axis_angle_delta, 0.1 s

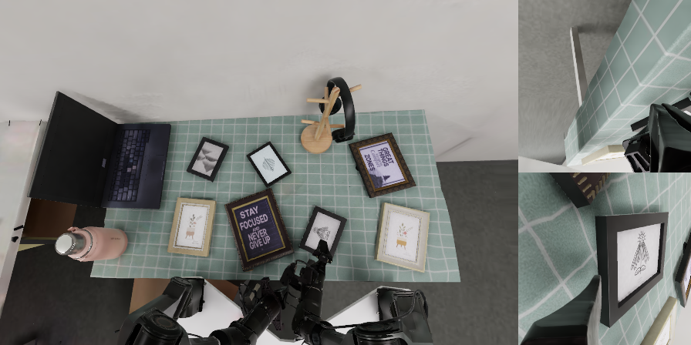R 125 -95 66, 73 -20 -65, 60 -26 76, 96. L 13 5 57, 37 -47 -81, 92 32 23, 0. Camera 153 8 893, 27 10 -96, 4 -100 -9

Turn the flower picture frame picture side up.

right position: -0.2 -0.5 1.0; rotation: -0.93 -0.36 -0.04 1.7; gripper: 9.7
left position: 0.0 0.0 0.0; rotation: -0.39 0.35 0.85 0.1
